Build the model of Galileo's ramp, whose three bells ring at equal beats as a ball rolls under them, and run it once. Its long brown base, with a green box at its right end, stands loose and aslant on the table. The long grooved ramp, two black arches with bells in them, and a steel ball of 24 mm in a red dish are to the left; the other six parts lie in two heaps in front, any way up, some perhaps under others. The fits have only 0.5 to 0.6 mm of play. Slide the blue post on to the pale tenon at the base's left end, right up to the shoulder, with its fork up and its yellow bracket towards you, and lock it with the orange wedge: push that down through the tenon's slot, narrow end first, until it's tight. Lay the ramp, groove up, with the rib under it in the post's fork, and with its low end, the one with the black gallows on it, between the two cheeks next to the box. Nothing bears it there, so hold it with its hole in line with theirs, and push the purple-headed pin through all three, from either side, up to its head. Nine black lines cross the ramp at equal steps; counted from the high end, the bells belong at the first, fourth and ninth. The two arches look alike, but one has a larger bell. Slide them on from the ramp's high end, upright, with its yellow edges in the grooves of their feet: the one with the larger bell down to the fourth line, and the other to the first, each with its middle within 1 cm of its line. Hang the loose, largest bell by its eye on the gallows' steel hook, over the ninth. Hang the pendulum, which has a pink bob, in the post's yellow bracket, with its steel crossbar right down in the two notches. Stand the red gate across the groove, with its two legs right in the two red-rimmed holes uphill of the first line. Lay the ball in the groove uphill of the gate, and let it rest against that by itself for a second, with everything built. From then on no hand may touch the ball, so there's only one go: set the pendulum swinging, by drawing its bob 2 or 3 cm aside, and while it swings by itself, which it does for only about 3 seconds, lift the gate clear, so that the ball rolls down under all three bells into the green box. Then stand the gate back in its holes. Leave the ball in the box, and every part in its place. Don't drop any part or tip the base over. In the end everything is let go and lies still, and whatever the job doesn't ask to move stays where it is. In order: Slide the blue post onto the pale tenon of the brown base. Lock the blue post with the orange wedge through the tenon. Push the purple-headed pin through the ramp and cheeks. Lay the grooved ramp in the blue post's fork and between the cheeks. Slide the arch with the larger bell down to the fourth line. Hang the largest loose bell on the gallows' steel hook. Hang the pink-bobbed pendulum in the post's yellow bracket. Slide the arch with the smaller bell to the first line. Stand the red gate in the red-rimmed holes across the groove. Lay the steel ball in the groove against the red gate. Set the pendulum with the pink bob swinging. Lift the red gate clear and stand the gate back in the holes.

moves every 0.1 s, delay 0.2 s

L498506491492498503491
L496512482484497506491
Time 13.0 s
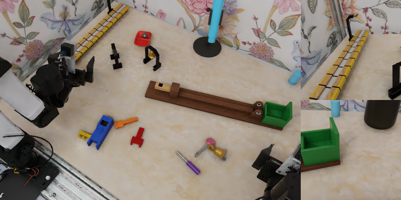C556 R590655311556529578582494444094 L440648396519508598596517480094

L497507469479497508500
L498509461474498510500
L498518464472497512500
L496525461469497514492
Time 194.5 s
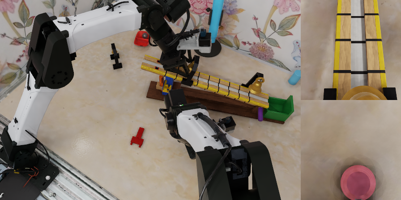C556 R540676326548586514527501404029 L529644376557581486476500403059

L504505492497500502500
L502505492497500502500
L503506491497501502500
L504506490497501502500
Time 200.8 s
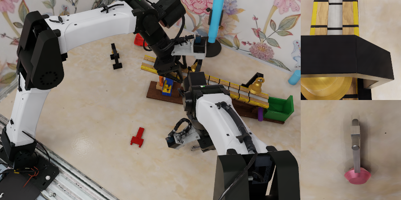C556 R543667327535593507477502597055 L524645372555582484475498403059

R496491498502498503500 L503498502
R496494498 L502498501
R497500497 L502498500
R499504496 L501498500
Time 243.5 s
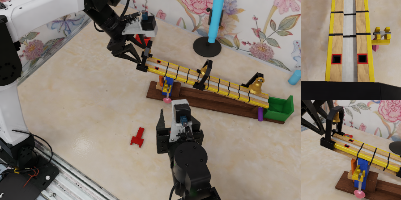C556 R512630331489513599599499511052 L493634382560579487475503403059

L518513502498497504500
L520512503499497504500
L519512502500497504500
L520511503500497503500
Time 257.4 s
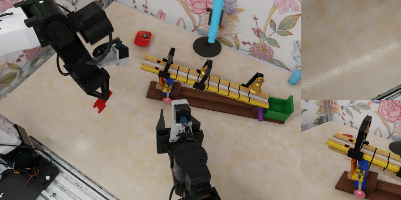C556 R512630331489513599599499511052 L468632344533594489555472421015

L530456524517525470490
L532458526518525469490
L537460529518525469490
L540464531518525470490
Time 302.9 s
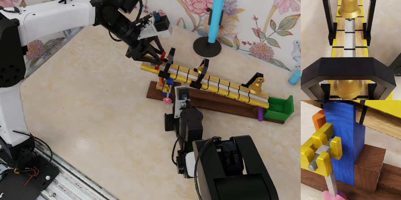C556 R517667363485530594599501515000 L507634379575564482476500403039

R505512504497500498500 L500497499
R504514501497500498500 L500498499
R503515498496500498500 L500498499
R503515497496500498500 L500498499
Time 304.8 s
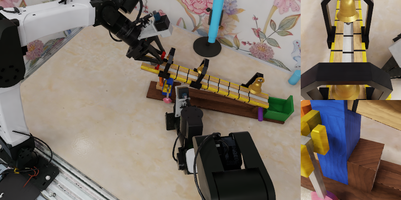C556 R518670365486533593599499515000 L508634378575563481476499403034

R488502503 L499498502500500500495
R491502503 L499498502500500500495
R490502503500501501500 L499498502501500500495
R488501503 L499498502
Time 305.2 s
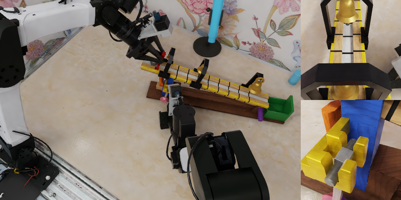C556 R514670365486533593599498516000 L508634378575563480476499403026

R488501503 L499498502
R491499502 L499498502
R493498502 L500497502
R496499502 L500497502
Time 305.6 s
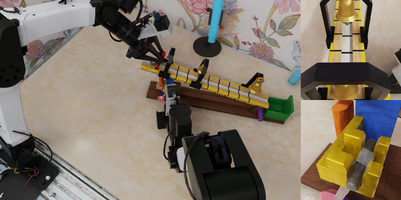C556 R511670366485533593599498516000 L508634378575563480476499403024

R496499502 L500497502
R496499502 L500498502
R496499502
R496500501
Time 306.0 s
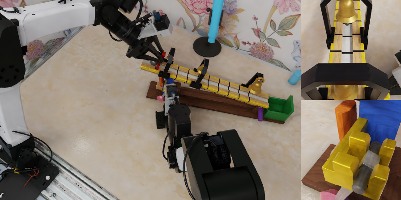C556 R511670366486533593599498516000 L508634378575563480476499403024

R497501500
R499502500
hold
hold
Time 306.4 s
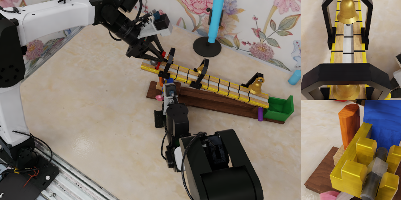C556 R510670366486532594599499515000 L508633378576563481475500403024

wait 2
R497501485 L500501500500500500495
R495502470 L500501500500500500495
R492502457499501500500 L500501500500500500495
R494491468 L500501500500500500495
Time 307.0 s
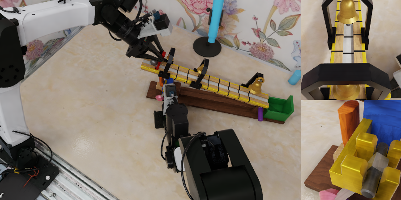C556 R510673363486535593599499515000 L508633378576563481475500403019

R498467482507502501500 L501500500500500499495
R504452492511504501500 L501499500500500499495
R506447495512504501500 L502499500500500498495
R504441495513503501500 L502498500500500498495
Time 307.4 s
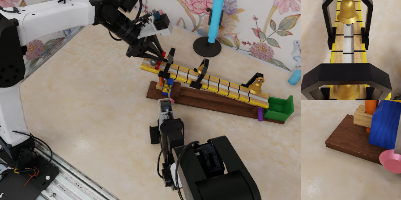C556 R507673354487537592599498515000 L508633378576563481475500403016

R503443493512503501500 L501498500499500497508
R503445489511503501500 L501498500499500496500
R503460491508502500500 L501498500499500496500
R503462491507502500500 L501498499499500496500
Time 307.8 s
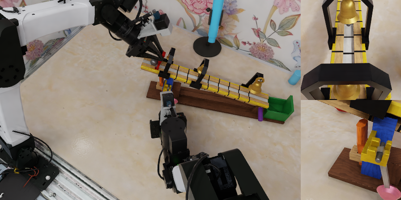C556 R507656353488525596599499512000 L508633378576562481475500403016

R503462490507502500500 L501497499498500496500
R502458489508501501500 L500496499498500497500
R501465491507501501500 L500492498497500496500
R503479493505501500500 L501488497497500496500
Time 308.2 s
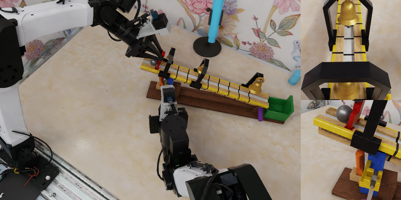C556 R507645352489517598599499511000 L507633379578560480475500403016

R503493494 L500483497497500496500
R503496494 L499480497497500497500
R503496494 L500478497498500497500
R503496495 L502475498
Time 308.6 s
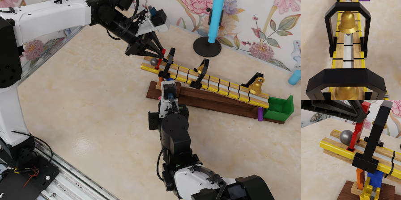C556 R507641352489514598599500511000 L508629378580556479475499403016

R502493496 L501479497499500499500
R501491498 L501484497
R501493498 L498491497498500500500
R500497499 L497495499
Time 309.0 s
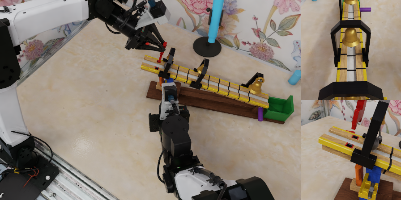C556 R507640351490514599599500510000 L508623379582554480475502403016

L497497500499500500500
L497499501
L497504500
L497508499
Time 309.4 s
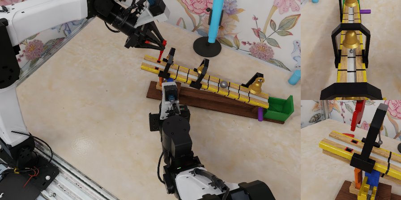C556 R508640350490513599599499510000 L508623379582554480476502403016

L497509498
L497512498
L498511499
L498511499
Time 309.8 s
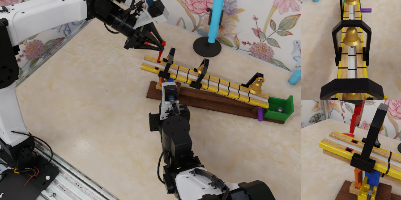C556 R508640350490513599599499510000 L508624379582553480476502403016

L497511498499500501500
L497511497
L497511497498500502500
L498507498
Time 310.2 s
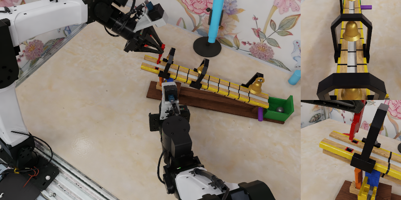C556 R507640350490513599599499510000 L507628379582554480476501403016

L498505499
L498504499
L498505498
L498505498
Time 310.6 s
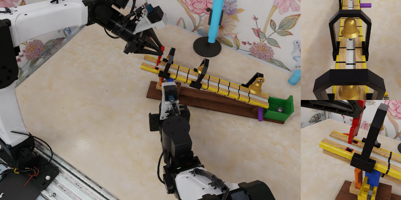C556 R507640350490513599599499510000 L507628379582554480476501403016

L498505498
L498504499
L498503499
L499503499
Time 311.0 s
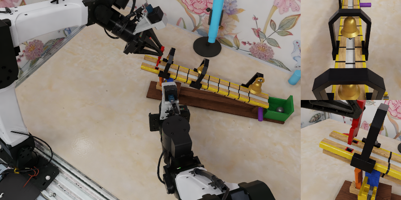C556 R507640350490513599599499510000 L507629379582554480476500403016

L499503499
L499503499
L499502499
L500502499
hold
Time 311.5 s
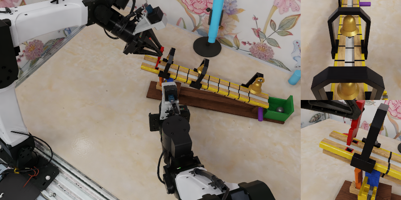C556 R507640350490513599599499510000 L507629379581554480476499403016

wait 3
L501501500
L501502500
L501502500
L501503501499500500500
L502503501
L503503502499499500500
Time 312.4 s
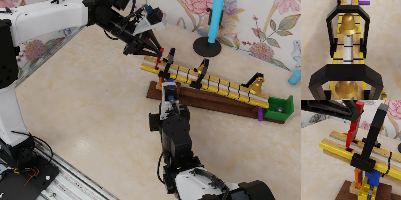C556 R507640350490513599599499510000 L506629378581555479476499403016

L504504502499498500500
L504505501499497500500
L503507501499495500500
L501506499498496501500
L498506496497497502500
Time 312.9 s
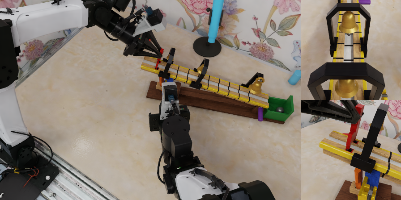C556 R507640350490513599599499510000 L506631379582554480477499403016

L497506497497500503500
L496506498498503503500
L498505502500504502500
L501503504501504501500
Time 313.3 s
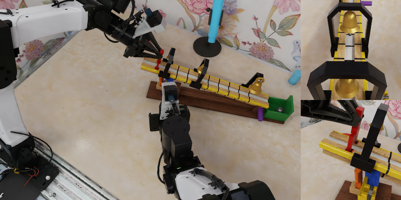C556 R507640350490513599599499510000 L507631378582553480477500403016

L503504508501503501500
L504504509502502500500
L503504505500500501500
L501504501
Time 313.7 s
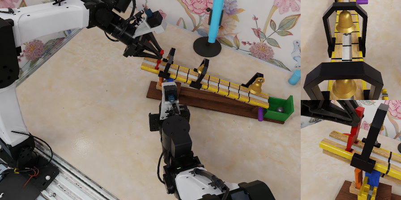C556 R507640350490513599599499510000 L507631378581554478473501404016

L500505499499497501500
L500505498499497502500
L500504499499497502500
L500504501498497502500
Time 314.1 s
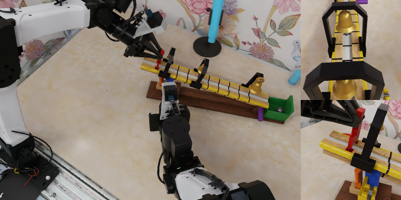C556 R507640350490513599599499510000 L507632378582553478473502404016

L500504501498497502500
L500504501498497502500
L499504501498497502500
L499504501499498502500
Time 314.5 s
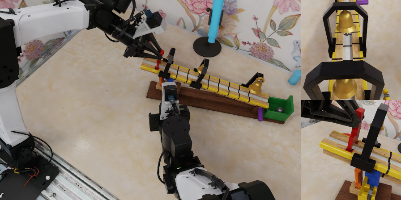C556 R507640350490513599599499510000 L507632378582553478473502404016

L499504501499498502500
L499504500
L499504500
hold
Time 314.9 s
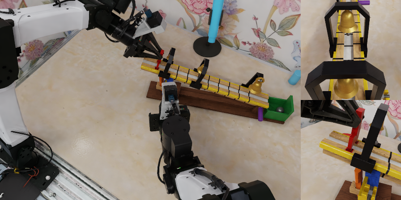C556 R507640350490513599599499510000 L506633378582554479476500403016

hold
hold
hold
L500499500500501500524
L500499500500500500524
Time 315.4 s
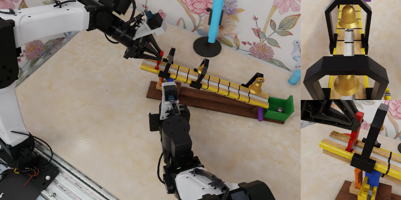C556 R507640350490513599599499510000 L506633379582554480476500403016

L501498500500501500513
L502497501
L502497501
L503496502
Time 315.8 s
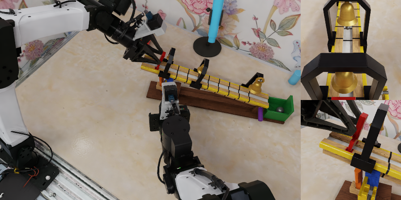C556 R507640350490513599599499510000 L506634378581555479476499403039

L503496502
L502497501
hold
hold
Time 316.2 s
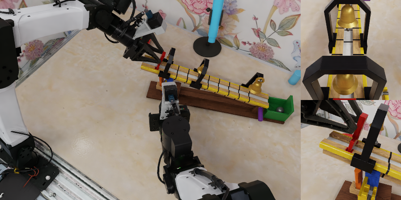C556 R507640350490513599599499510000 L506632378581555480476499403039

hold
hold
L496497500
L491492500498500501500
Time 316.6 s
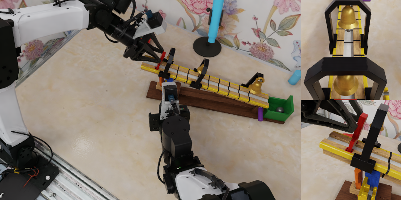C556 R507640350490513599599499510000 L506632378581555480476500403039

L488487500
L487483499
L486478502499500499500
L487473504501499498500
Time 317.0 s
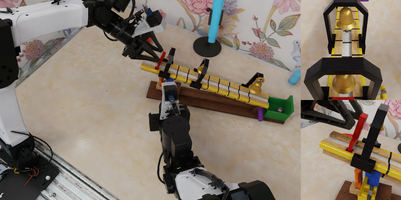C556 R507640350490513599599499510000 L505630379580556479475499403039

L491476502
L493483499
L494489496
L495489496
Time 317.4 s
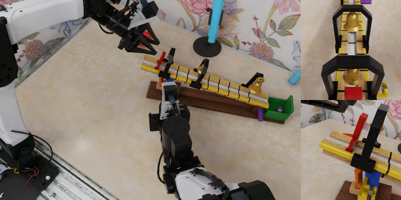C556 R507640350490513599599499510000 L503626381581556480476499403039

L496489497
L496488497
L496489498
L497492498
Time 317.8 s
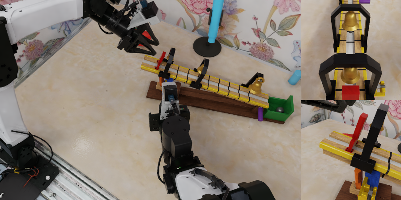C556 R507640350490513599599499510000 L503626380581555480476499403039

L498497499
hold
L500503500
L500504500
